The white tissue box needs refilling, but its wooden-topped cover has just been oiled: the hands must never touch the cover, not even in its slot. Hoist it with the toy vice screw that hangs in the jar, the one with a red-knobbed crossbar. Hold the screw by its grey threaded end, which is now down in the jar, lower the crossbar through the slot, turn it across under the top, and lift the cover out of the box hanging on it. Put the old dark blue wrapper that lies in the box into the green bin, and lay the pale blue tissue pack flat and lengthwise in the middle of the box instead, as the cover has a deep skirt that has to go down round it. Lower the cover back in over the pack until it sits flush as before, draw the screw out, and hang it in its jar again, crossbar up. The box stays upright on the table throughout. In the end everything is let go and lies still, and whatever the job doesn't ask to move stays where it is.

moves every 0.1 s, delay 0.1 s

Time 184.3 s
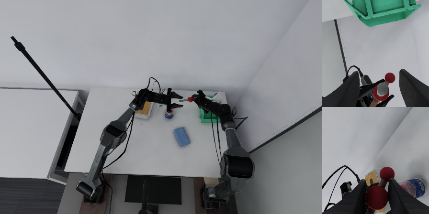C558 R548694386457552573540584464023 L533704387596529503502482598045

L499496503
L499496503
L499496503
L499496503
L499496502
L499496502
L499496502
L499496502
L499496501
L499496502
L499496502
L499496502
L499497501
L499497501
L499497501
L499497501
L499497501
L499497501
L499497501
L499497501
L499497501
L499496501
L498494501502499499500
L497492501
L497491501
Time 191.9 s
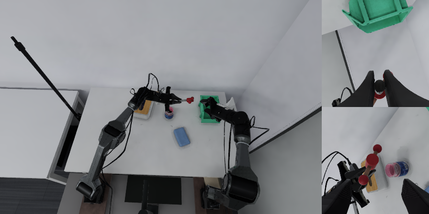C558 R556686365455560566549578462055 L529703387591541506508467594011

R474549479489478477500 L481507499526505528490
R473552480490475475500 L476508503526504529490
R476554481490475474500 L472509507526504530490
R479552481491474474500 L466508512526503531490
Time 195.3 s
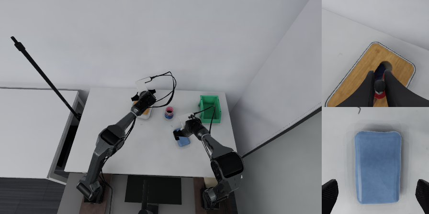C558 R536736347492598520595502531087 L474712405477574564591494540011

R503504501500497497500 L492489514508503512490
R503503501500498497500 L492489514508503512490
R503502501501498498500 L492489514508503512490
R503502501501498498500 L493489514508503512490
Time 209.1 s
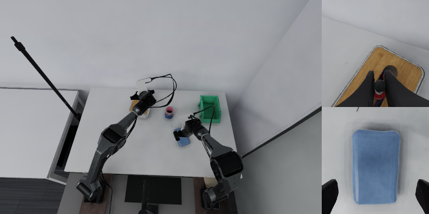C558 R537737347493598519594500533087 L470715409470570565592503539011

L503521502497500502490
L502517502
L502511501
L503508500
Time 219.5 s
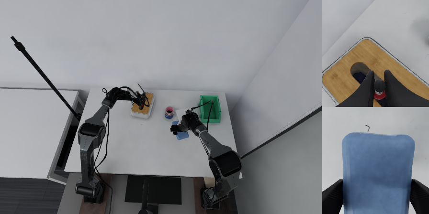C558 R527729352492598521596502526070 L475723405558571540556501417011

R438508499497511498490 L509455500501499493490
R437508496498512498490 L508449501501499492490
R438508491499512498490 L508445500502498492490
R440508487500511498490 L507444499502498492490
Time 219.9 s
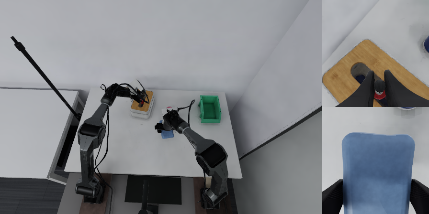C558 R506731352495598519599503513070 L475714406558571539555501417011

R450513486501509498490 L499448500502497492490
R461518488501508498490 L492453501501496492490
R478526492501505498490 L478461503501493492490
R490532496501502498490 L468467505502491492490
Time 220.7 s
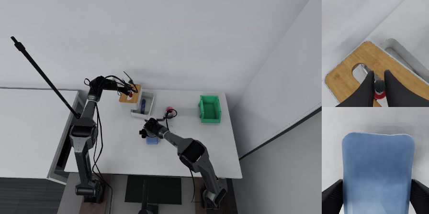C558 R490745348499598518600501501070 L455703409552572546566500425011

R500512499502497499490 L449483505504487492490
R500507499502497499490 L449481503505486492490
R501503499502497498519 L452482501505486492490
R501502499502497498519 L454485501505487492490
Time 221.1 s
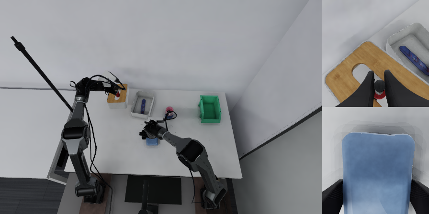C558 R490749349498598519600502501071 L432703410544572553577500436011

R501502498501498498516 L463491502505489493490
R501502498501498498500 L470497503505491493490
R501502498501498498500 L483506504504494493490
R501502498501497498500 L492512504504496494490
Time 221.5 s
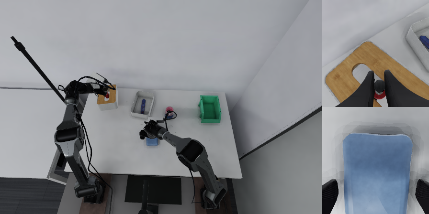C558 R490749349498598519600502501087 L418706409538573557582501443011

R501496498501497499500 L501517505504497494490
R500491498501497499500 L505522506504497494490
R500479497501497499500 L506519507504497494490
R501467497501497499500 L506516508503498494490
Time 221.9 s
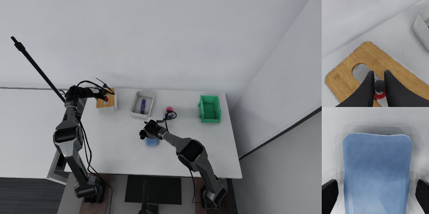C558 R490748349498598519600501501087 L416715408537573557583502444011

R503456495 L506510508503498493490
R505451492 L507506507502497493490
R506459491 L508500506502497493490
R506467491500498500500 L508496506503497493490
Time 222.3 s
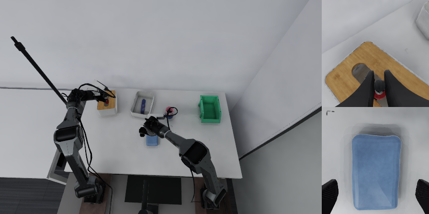C558 R491735348498598520600502501087 L415720408536573558583503444011

R504481493 L508494506503497492490
R503489495 L508494506502498492490
R502494497 L508493506502498492490
R502495498 L508493506502498493490
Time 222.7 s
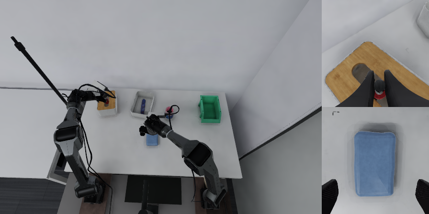C558 R491731347498598519600502501087 L415721408536573558583503444011

R502495498 L509492506502498493490
R502495498 L509492506503498492490
R501496498 L508492506502497492490
R501498498 L508492506502498493490
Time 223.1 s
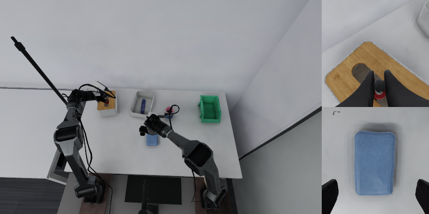C558 R491730347498598519600502502087 L415721408537573558583503444011

R501498498 L509492506502498493490
R501498499 L508492506502497493490
R501498499 L508492506502497493490
R501498499 L508492506502497493490
R501498499 L508492506503498493490
R501498499 L508492506503498493490
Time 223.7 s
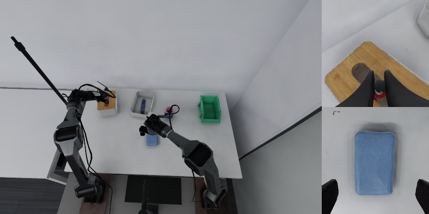C558 R491730347498598519600502502087 L415721408537573558583502444011

R501498499 L507493505502498494490
R501498499 L506494504502498494490
L506494504502498494490
L506494504502498494490
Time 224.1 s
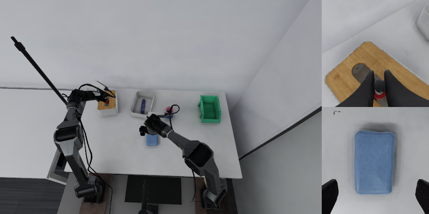C558 R492730346498598519600502503087 L416720408537572558583502445011

L506495504502498495490
L506495504502498495490
L506495504502498495490
L507495504501499495490
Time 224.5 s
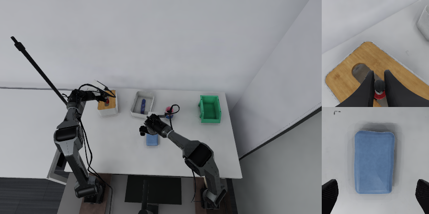C558 R492729346497598520600502503087 L415720409537572559584502445011

L507495504501499495490
L507494504502499494490
L507495503502499494490
R505499502 L507497503502499494490
R510496504501501500500 L506499503501499494490
R523490509502501501462 L505504502501499494490
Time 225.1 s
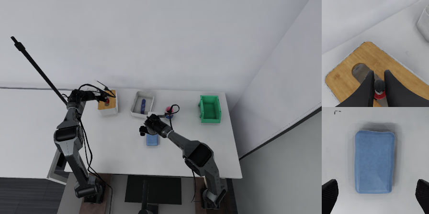C558 R492729346498598520600502503087 L416720409537572559583502445011

R534485515503502502462 L504508502501499493490
R547479520504503503476 L505511502502499493490
R555476523505504504495 L505512503502498493490
R561475520506504504500 L504512503501498494490
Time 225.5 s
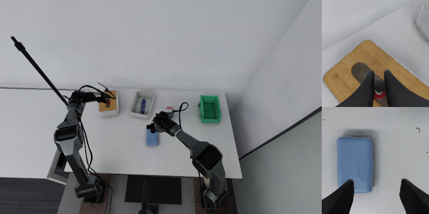C558 R504723349497597522600502502051 L416723408539571559583501444011

R563475517506504504500 L504511503501498494490
R564477511507503504500 L505513502500498494490
R564478508507503503500 L505515501500499494490
R564481502508504503500 L504515501499499495490
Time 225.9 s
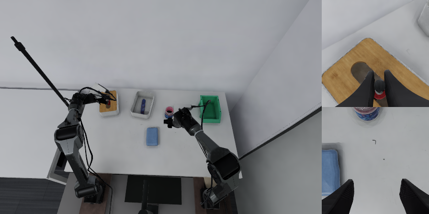C558 R529713352497595530600504498051 L416727409539570560583501444011

R564483499509504502500 L504513501499499495490
R564485494510505501500 L504510501499499495490
R563487491510505500500 L504509500500499496490
R561489486511505499500 L504507500500499495490
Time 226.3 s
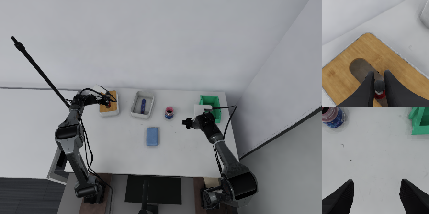C558 R549706348499592538600504494051 L416730409539570560583502444011

R559491482511505498500 L504506500499499495490
R550495483510505498500 L505504500499498495490
R542497486509504498500 L505504500499498494490
R529500493507503499500 L505503500499498494490
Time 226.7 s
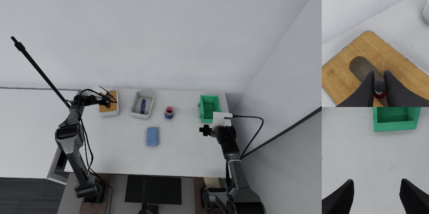C558 R569702338506588547599500489051 L416731409538570560583503444011

R519501499506503500500 L506503500499499494490
R509503506504502501500 L506503500499499494490
R503504511503502502500 L506502500499499494490
R500504514502501503500 L506502500499499494490
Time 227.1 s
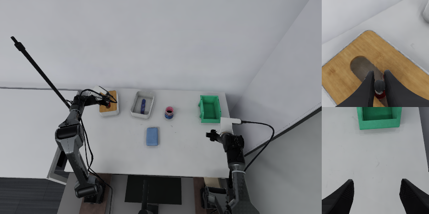C558 R575701333509586551599497487051 L416731409538570560583503444011

R499504514502501503500 L506502500499499494490
R499504514502501503500 L506502500499499494490
R499504514502501503500 L506502500499499494490
R499504514502501503500 L505502500499499495490
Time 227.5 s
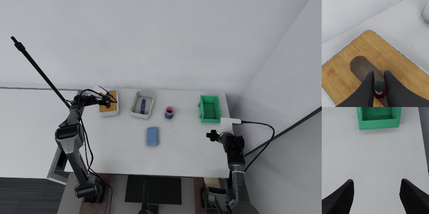C558 R575701333509585551599497487051 L416731409538570560583502445011

R499504514502502503500 L504501499500499497490
R499504514502502503500 L503500499
R499504514502502503500 L502500499
R499504514502502503500 L502499499
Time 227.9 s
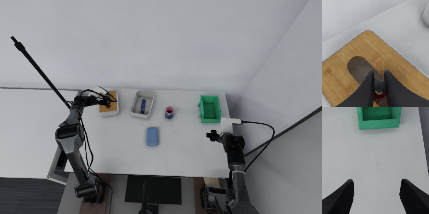C558 R575701333509585551599497487051 L416732409540569560584499446011

R499504514502502503500 L502499500
R499504514502502503500
R499504514502502503500 L502499500
R499505512501501503500 L502499499
R499505508 L502499500
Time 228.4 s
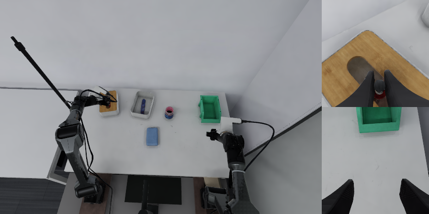C558 R575702336509584553599498486051 L416732409540569560584499446011

R499503505 L501499499
R500502503
R500502502
R500502502
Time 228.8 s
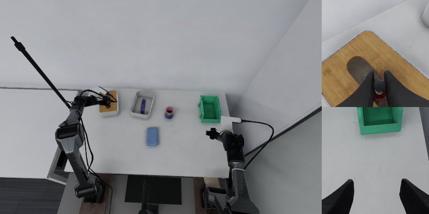C558 R575702336508584553599500486051 L416732409540569560584499446011

R500501502
R500501502
R500502502
R500501502
R500501502
R500502502 L500499500500500500530
R500502502 L500499500500500500530
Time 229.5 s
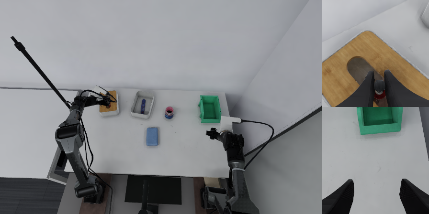C558 R575702336508584553599500486051 L416732409540569560584499446014

R500501502 L500499500500500500522
R500501502
R500501502
R500502502
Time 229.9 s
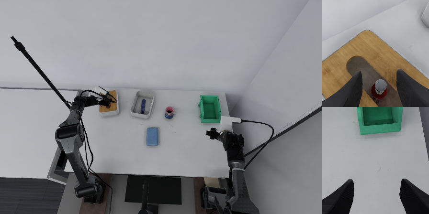C558 R575702336508585553599499486051 L417732409540569560584499446039

R500502502
R500501502 L500497499
R500501502 L499495498
R500501502 L496489494
R500501502 L495485490
R500501502 L491479485
L489475481
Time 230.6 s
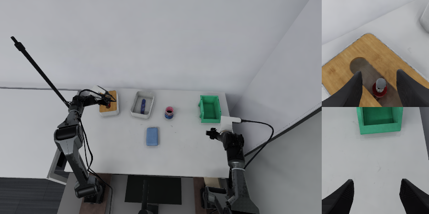C558 R575702336508585553599499486051 L415727407540568562584500446039

L494475481497501500500
L500476483495501500500
L515486490490501500511
L527493498488502500511
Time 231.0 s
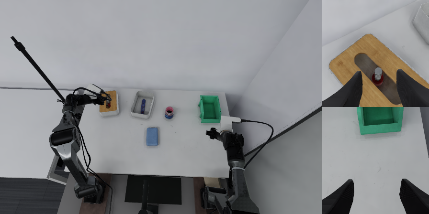C558 R575702337508585553599500486051 L413719403540570560584498446041

L545504506485501501506
L556513511482500502500
L561520515481496504500
L561524515481493506500
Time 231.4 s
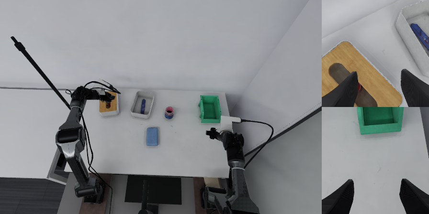C558 R575702337508585553599500486051 L428717403540579547583491445049

L559522514485489508500
L558518514488487510500
L558512514493483510500
L557508514497481511500
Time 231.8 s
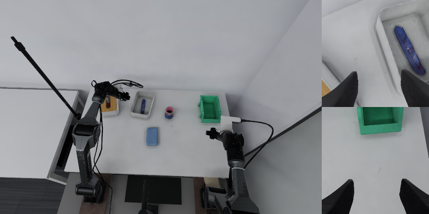C558 R575702337508585553599500486051 L450723406529589534589489456049

L551504513502481510500
L544500512505482510500
L528498511506486508500
L516497511506489507500
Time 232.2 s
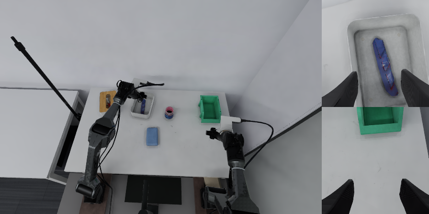C558 R575702337508585553599500486051 L471725406513593536597497474049

L504496511506494505500
L495496511506496505500
L491495511506498505500
L491496511506499505500
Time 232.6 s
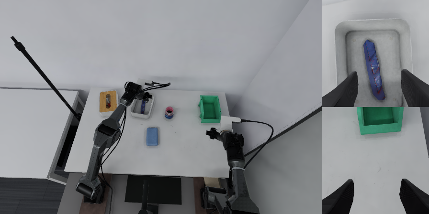C558 R575702337508585553599500486051 L474725406510593536598497479049

L491495511506499505500
L491495511506499505500
L491495511506499504500
L491495511506500504500
L492496511506500505500
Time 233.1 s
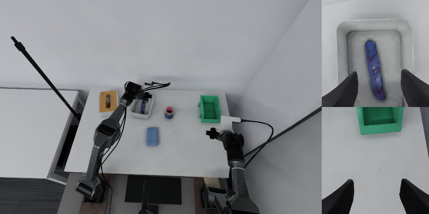C558 R575702337508585553599500486051 L474725406510593537598498480049

L492496511506500505500
L493495511506500504500
L492495511506500504500
L492496511506500505500
L492496511506500505500
L492495511506500504500
L492495512506500504500
L492495511506500505500
L493495511506500505500
L492496511506500504500
L492496511506500504500
L492496511506500505500
L492495511506500505500
L492495511506500504500
L492495511506500504500
L492495511506500504500
L492500511505498505500
L491505512505496505500
L490517512502492506500
L488526512501490507500
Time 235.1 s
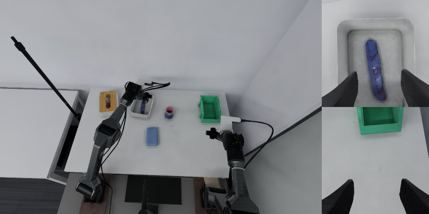C558 R575702337508585553599500486051 L473727407508593536598498483049

L489534511499491507500
L490536510498492506500
L491532510498496505500
L492529510498498505500
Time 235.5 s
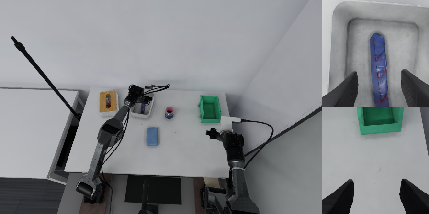C558 R575702337508585553599500486051 L472739407503595530600500492049

L492522509500500505500
L493518509502500504500
L493514509504500504500
L494513510505500504500
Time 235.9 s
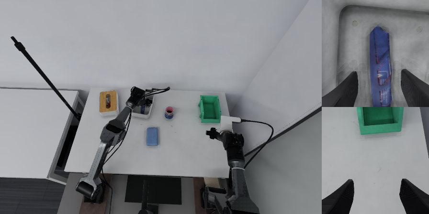C558 R575702337508585553599500486051 L472748407501597525600501493049

L494510510505500504500
L493506510505500504500
L492504509505500504500
L492504508504501504500
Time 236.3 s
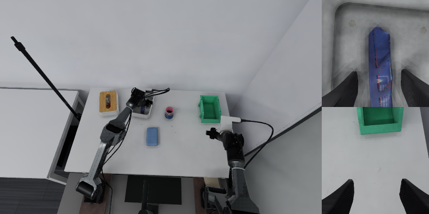C558 R575702337508585553599500486051 L472750407501597526600500494049

L492504508504501504460
L492504507504501505460
L492504507503501505464
L491504506503501505474
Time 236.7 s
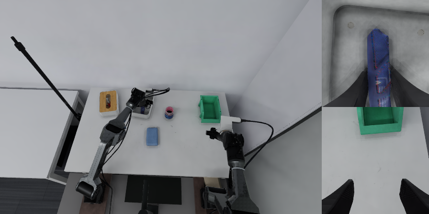C558 R575702337508585553599500486051 L473750408502596527600499494026

L491504506503501505475
L491504506503501505475
L491504506503501505490
L491504506503501505490
L491504506503501505490
L491504506503501505490
L492503505503501505490
